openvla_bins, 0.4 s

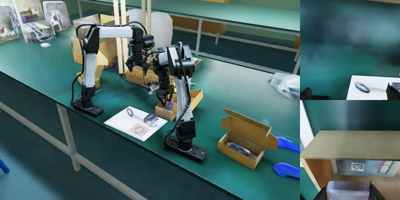R 92 14 1275, 13 91 40, 53 -40 75, 50. L -73 -168 1369, 1 82 58, 87 27 -40, 91. Camera 785, 0 -84 -55

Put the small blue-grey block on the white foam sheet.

91 137 109 131 128 127 124 128 128 128 128 128 128 255
